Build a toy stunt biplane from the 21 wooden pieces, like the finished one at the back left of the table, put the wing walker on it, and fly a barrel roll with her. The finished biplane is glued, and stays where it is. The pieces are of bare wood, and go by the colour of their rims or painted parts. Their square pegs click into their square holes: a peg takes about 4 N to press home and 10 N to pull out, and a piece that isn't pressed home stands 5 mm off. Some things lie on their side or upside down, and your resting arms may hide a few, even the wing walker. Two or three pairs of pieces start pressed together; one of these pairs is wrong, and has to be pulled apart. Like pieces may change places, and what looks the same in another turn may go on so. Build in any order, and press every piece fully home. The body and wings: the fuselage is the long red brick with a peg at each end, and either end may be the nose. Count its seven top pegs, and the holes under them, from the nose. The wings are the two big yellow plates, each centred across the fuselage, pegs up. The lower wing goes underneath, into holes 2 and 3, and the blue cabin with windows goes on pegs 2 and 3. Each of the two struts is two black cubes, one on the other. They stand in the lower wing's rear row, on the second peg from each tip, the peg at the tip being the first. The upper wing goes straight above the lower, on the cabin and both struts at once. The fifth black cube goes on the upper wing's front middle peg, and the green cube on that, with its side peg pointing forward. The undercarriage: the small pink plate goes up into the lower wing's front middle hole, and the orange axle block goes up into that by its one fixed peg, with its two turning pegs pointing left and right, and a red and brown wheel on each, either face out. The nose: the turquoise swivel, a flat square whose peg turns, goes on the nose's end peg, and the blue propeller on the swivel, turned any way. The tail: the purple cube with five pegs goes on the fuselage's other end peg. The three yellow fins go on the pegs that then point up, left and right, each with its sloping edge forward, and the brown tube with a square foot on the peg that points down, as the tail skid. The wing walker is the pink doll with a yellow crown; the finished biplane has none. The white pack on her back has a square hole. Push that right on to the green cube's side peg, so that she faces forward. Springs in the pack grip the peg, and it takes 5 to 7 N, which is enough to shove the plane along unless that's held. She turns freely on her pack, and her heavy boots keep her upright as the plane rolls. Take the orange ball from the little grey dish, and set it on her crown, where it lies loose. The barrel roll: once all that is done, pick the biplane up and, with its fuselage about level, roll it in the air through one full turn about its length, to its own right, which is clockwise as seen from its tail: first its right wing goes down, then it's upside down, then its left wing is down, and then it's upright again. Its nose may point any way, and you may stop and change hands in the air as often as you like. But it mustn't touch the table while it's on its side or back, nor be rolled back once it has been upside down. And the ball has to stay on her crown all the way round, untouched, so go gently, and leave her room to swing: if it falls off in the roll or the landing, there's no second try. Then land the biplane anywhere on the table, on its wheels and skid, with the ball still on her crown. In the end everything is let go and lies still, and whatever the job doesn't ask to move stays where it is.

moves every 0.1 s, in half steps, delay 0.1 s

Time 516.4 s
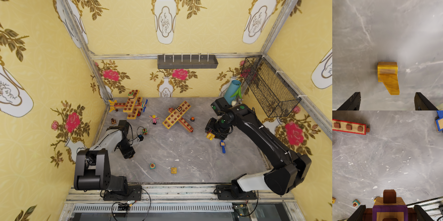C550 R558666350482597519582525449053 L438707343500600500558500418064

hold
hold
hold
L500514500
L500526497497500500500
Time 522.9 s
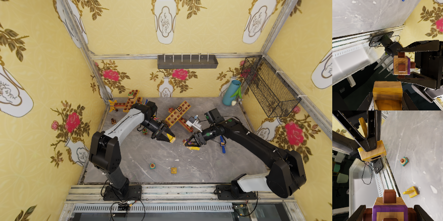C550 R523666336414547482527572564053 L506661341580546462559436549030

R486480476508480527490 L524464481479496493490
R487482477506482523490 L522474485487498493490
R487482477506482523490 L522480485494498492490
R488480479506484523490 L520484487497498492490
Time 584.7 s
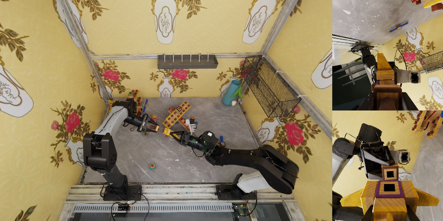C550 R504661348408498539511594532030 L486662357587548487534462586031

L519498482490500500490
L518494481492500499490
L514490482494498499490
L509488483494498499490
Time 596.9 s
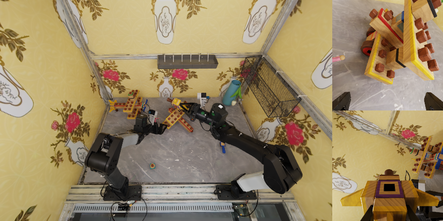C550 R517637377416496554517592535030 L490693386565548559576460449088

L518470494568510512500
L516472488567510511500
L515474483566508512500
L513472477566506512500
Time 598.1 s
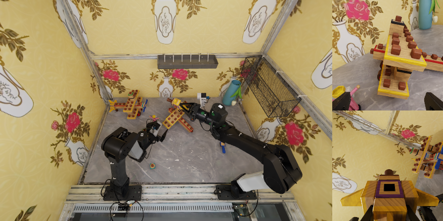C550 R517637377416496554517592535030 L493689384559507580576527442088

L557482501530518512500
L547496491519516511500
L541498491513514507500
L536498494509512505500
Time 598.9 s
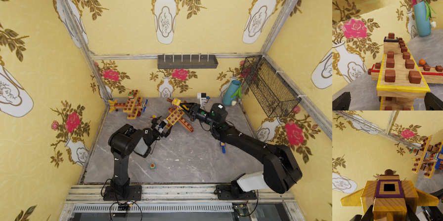C550 R517637377416496554518592535030 L499686388562499578573538443088

L530512496501510504500
L525516493499508506500
L521520488499508506500
L520522487498508507500
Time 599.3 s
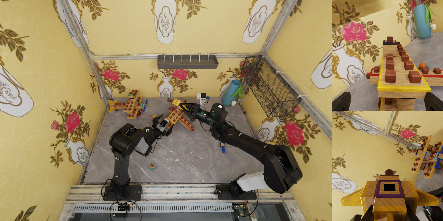C550 R517637377416496554518592534030 L501685390562498578573538443088

L520522487498508507500
L520520487499508506500
L519518488498508504500
L514510492500506503500
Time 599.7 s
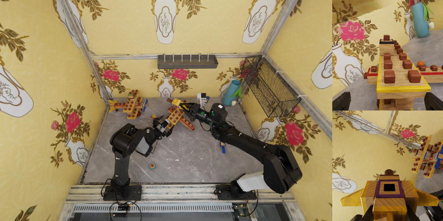C550 R517637377416496554518592534030 L502688389564500577571539441088

L506498495
L503492498
L503494498
L503492498
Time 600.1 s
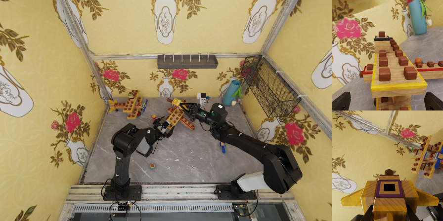C550 R517637377416496554518592534030 L503689389564501577570539441088

L503492498
L502494499
L502494499
L500494500
L500494500
L500494500
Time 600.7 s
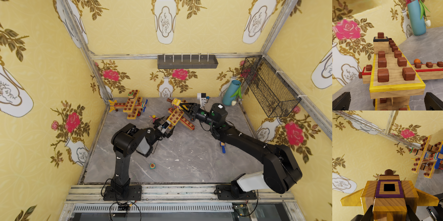C550 R517637377416496554518592534030 L503688388565501576570539440088

L500496500
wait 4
L518498504499486498500
L536496507499474498500
L541498526499474498500
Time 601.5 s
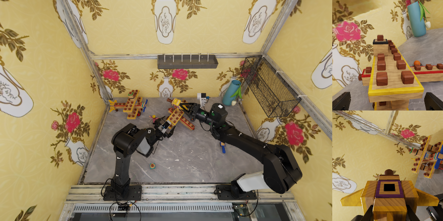C550 R517637377416496554518592534030 L506687388564499577571540441089

L525508544496478501500
L501526556491482505500
L493536549488484507500
L495538539488490507500
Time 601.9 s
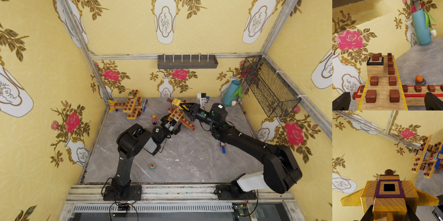C550 R517637377416496554518592534030 L514682392560494580575539447089

L496536534489492506500
L494534528489492506500
L494532525489494506500
L494530525489494506500
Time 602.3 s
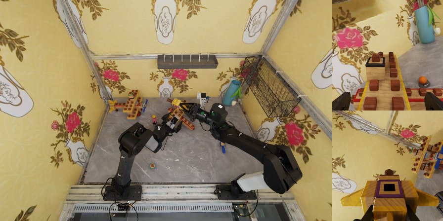C550 R517637377416496554518592534030 L516683395559495581575539447089

L492530522491494505500
L487534513489494506500
L482538506489494506500
L482536506489494506493
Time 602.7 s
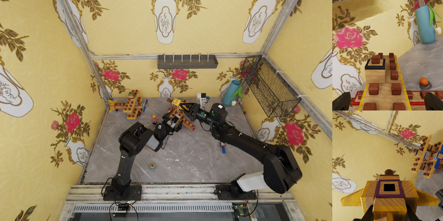C550 R517637377416496554518592534030 L516683397559496581575539447089

L484534505491494505493
L484534505491494505460
L482532506491494505460
L484534505491494505460
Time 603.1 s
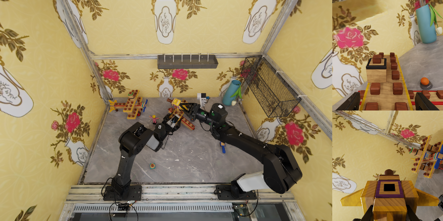C550 R517637377416496554518592534030 L516683397558495581576539448064

L487534506491496505460
L488534504491496505460
L488532504491496505460
L490532503489496506490
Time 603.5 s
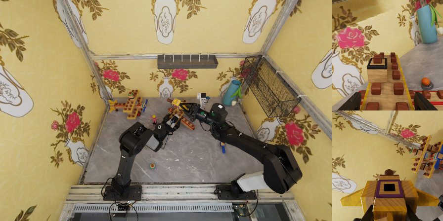C550 R517637377416496554518592534030 L515683397558495582576540449063

L493532501489498506490
L497530500489498506490
L497530500489498506490
L497526500491498505490
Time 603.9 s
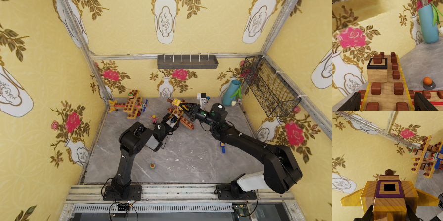C550 R517637377416496554518592534030 L515683398557494582577540449063

L497524500491498505490
L497524500491498505490
L497524500491498505490
L497524500491500505490
L499524498491500505490
L497522500492500503490
L497522500492500503490
L500522500492500503490
L500522500492500503490
L500522500492500503490
L500522500492500503490
L498522501492500503490
R517486522500502500490 L500522500491500505490
R533474545503504500490 L500522500492500503490
R529474540 L500522500492500503490
R534464550 L500522500492500503490
R534472552502500499490 L500522500492500503490
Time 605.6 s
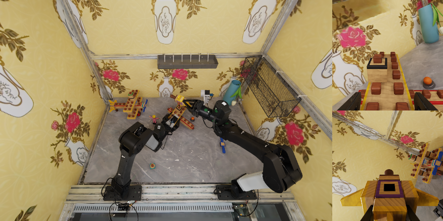C550 R523633382418494557518592536030 L514683397557494582577540449063

R537474560 L500522500492500503490
R549474566498502497490 L500522500492500503490
R550476560498500497490 L500522500492500503490
R545478554498500497490 L500522500492500503490
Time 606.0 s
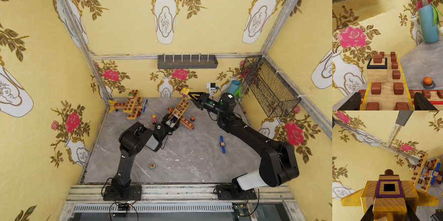C550 R532627391419494558519591537030 L514683397557494582577540449063

R527490537 L500522500492500503490
R522496531 L500522500492500503490
R522498528 L500522500492500503490
R526494533498498497490 L500522500492500503490
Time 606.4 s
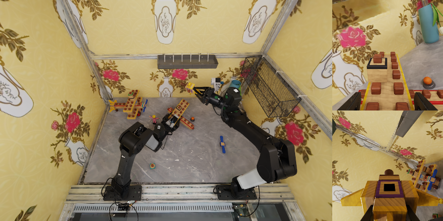C550 R536625395419494558520591537030 L514683397557494582577540449063

R526492533 L500522500492500503490
R515496526 L500522500492500503490
R512500521 L500522500492500503490
R512502521 L500522500492500503490
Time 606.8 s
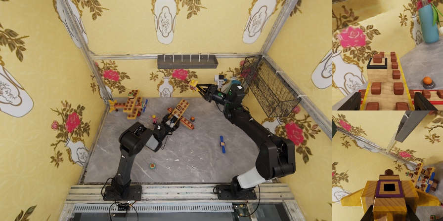C550 R541622398419494559521590538030 L514683397557494582577540449063

R516502523496502498490 L500522500492500503490
R516502523 L500522500492500503490
R516500523 L500522500492500503490
R512502521 L500522500492500503490
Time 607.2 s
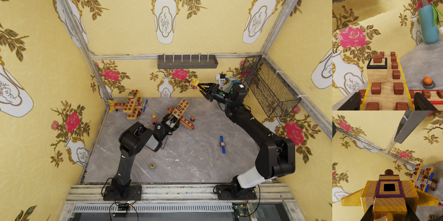C550 R543622399420495559521590537030 L514683397557494582577540449063

R506502521 L500522500492500503490
R501506517 L500522500492500503490
R501506517 L500522500492500503490
R501506517 L500522500492500503490
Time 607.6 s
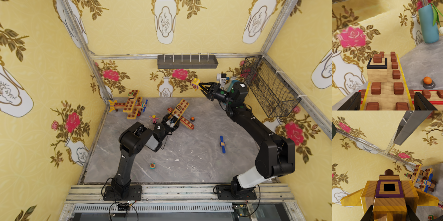C550 R544622400420495559521590537030 L514683397557494582577540449063

R501504517 L500522500492500503490
R501504514 L500522500492500503490
R503504508 L500522500492500503490
L501520502492500503490
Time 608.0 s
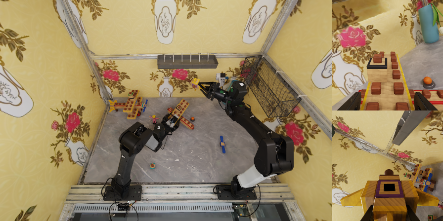C550 R544623401419496559521591536030 L514683397557494582577540449063

L500522500492500503490
L500520500492500503490
L500522500492500503490
L501522502492500503490
L501522502492500503490
L501492502497500502490
L501460502502500499490
L510446513501504507490
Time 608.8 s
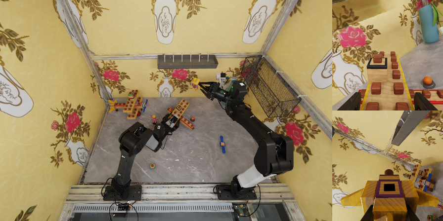C550 R544622402420496559522591536030 L514683397557496582577540449063

L519430521501510514490
L530422532503518523490
L541416539505526529490
L543408535509534534490
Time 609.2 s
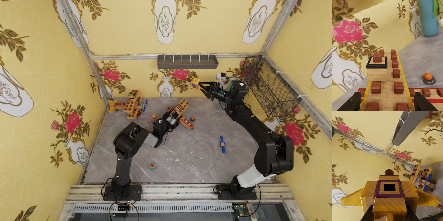C550 R544622402420496559522591536030 L515682401558508581573540444063

L541406529511540540490
L533396512515544539490
L528384500520548538490
L522372483523554535490
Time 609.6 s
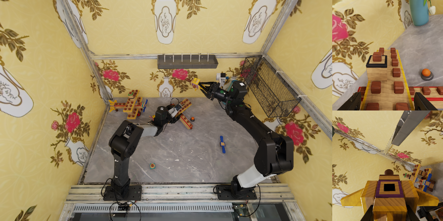C550 R544622402420496559522591536030 L518680408564530570558541430063

L520356471528560532490
L526356469534554517490
L532358472541544503490
L535358480545534492490
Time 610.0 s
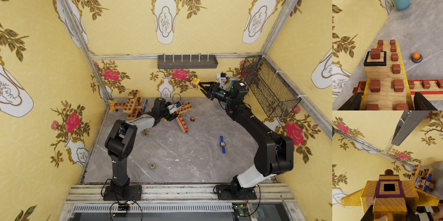C550 R544622402420496559522591536030 L515680406568548556539542418062

L538358487547530488490
L537358491547526486490
L538358493547526486490
L526344482543536489490
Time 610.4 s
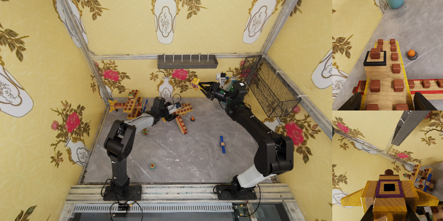C550 R544623402420496559522591536030 L515680404569550553534542416062

L524348489543532487490
L523352500542524482490
L525354516544514475490
L524352530547508473490
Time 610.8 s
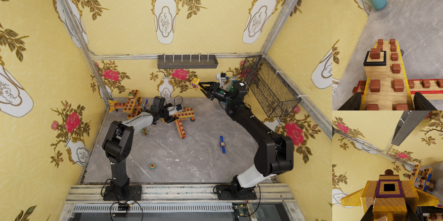C550 R544623402420496559522591536030 L516679398572555543522540411062

L523352533546506471490
L522352534548504470490
L522354534546504471490
L512352519539516479490
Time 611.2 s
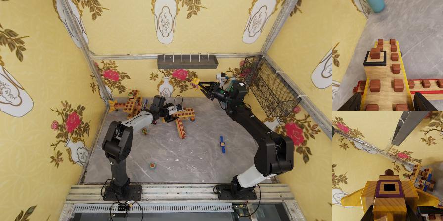C550 R544623402420496559522591536030 L517676398573553542520541411062

L498360497530528484490
L485382471519538492490
R504522499487506500490 L476412447508542497490
R509542495476510499490 L477440432499544498490
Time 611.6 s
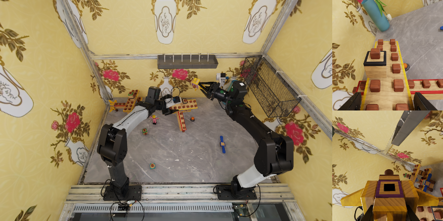C550 R544623402420496559522591536030 L513654396582545536512548413062

R511550494470512498490 L486466437496540498490
R514562489465516497490 L489472435495538494490
R516566482462518497490 L486468434494538489490
R518564478463518499490 L484460434496538485490
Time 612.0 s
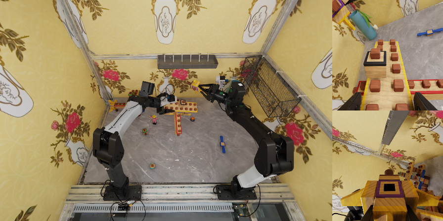C550 R545629402422504563524594524030 L509648387585548521499543410062

R521568475462520497490 L482446432498536481490
R520572471459520497490 L484438428497536477490
R519570470461520495490 L488444433497534477490
R520580461457520493490 L492452438496532475490
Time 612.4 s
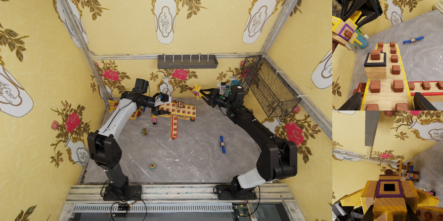C550 R548637400428515567527596507030 L504640378589544509490540409062

R521590455453522492490 L494460444493530475490
R516576459459516494490 L499478460491524479490
R517580454458518492490 L501480469491520479490
R519584447457518491490 L500480472493518478490
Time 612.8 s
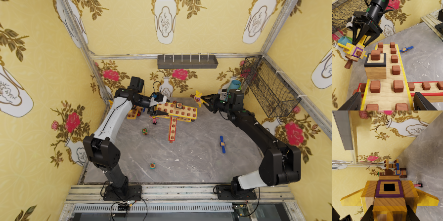C550 R551646396434530569530595488030 L501633370592539500484539409062

R515576448463516491490 L503484478494516479490
R517578441461516490490 L506488485494514482490
R520582435459516489490 L509496493495514484490
R518576440461516490490 L512502499493512485490
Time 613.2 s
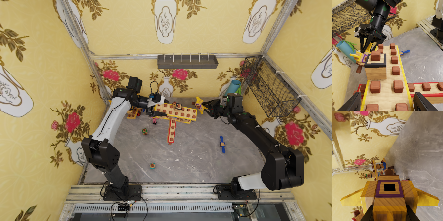C550 R554656390441545567533589470030 L500630367593536497482539410062

R519580431460516488490 L511506501493510485490
R522582424459516484490 L511506504493510485490
R520578425460514485490 L511508504493510485490
R524578420461514483490 L511508504493510485490
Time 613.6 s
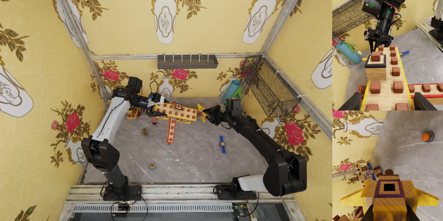C550 R556665382448559563536581454030 L500630366593536497482539410062

R526580413460514481490 L512508506493510485490
R526576413461512483490 L512510506493508488490
R528574409458512479490 L511512507493508491490
R530574405459512477490 L508514507492506493490
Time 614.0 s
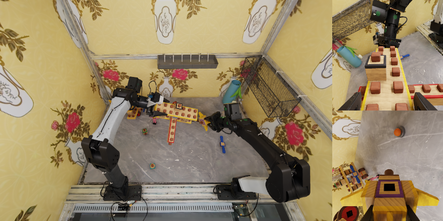C550 R559672373456571555540571441030 L501629366595531494481540410062

R528572404460512478490 L505514506493504498490
R532572396460512475490 L504510505
R537568392459510474490
R535564396460510473490
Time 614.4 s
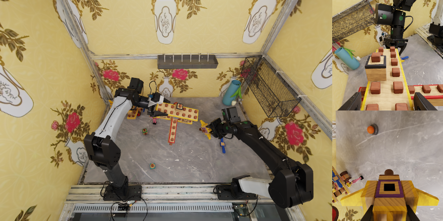C550 R561679363465582546544558431030 L501631367595530492480538409062

R538562391461508470490 L499498496
R541560384460506465490
R542554388461506467490
R546548384463504463490
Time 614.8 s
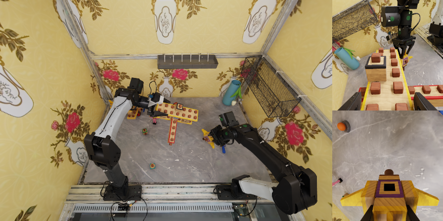C550 R563684353474590536549545425030 L501631367595530492480537409062

R553544379463502460490
R550540389466500463490
R550526389469496458490
R547514389473490453490
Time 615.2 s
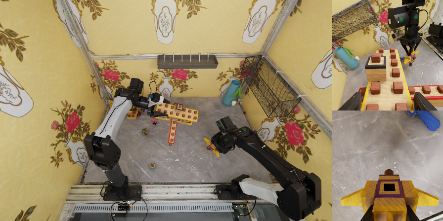C550 R566687341485595526556530423030 L501631367595530491480536409062

R531498394480480452490
R522482409490474455490 L501496502
R500466439501472466490
R483458460509472475490
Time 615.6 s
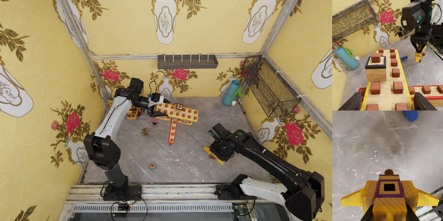C550 R564686329497598520572516432030 L501631367595530492480537409062

R492468473508482484490
R485474478507486487490
R478476479507484489490
R470474478509482493490
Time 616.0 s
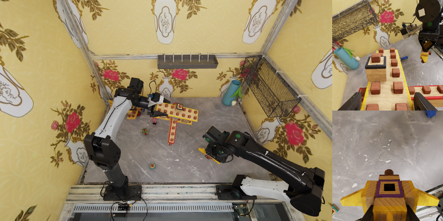C550 R555679327494596526582520446030 L501631367595530492480537409062

R463470476510482497490
R461468477512482499490
R457468478513482500490
R453468476514482502490
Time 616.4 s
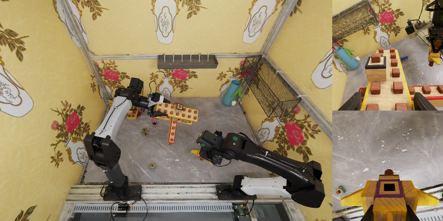C550 R544673323485595529588526460030 L501631367595530492480537409062

R453468473512484503490
R449466471512482503490
R472478484510490500490
R471480482511492501490
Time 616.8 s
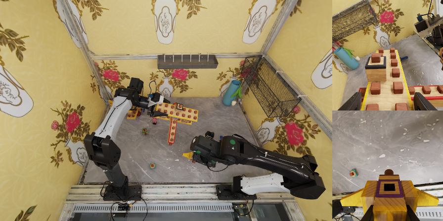C550 R533667318474592531591534475030 L501631367595530492480537409062

R467480478511490501490
R451472467512486503490
R467478480510492503490
R464482487511494501490
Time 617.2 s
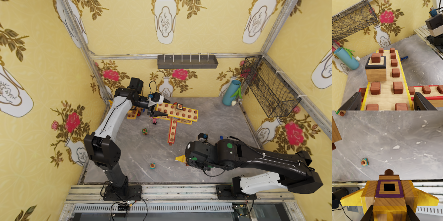C550 R524662312467589530591539485030 L501631367595530492480537409062

R459484487514494499490
R440482482516488500490
R459488489513492500490
R466504522515502493490
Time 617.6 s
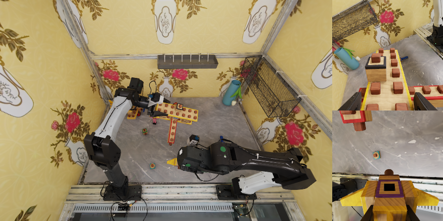C550 R513659308461587530590542493030 L501631367595530492480537409062

R468516546517508486490
R453526560519508482490
R473522549517508486490
R485520552517508486490
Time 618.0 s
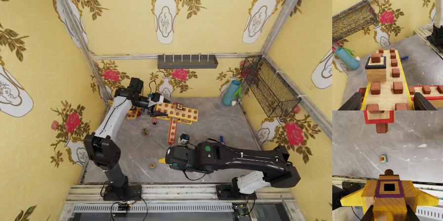C550 R504662312464587534592540494030 L501631367595530492480537409062

R494514551516506488490
R492514555514508486490
R494520551513506484490
R500516538512506486490
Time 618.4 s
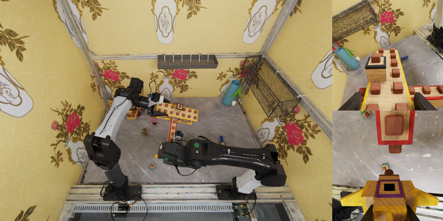C550 R500664319468587538593537494030 L501631367595530492480537409062

R512506534511504489490
R519498531510504490490
R524494530508504491490
R524494530508504491490
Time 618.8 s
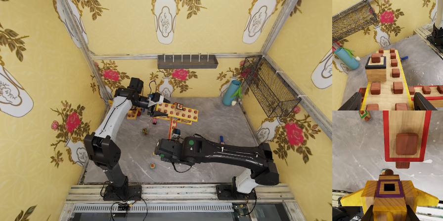C550 R498665323469586540593536494030 L501631367595530492480537409062

R525498526507502489490
R527500525507502489490
R523500520505502491490
R521500514505502491490
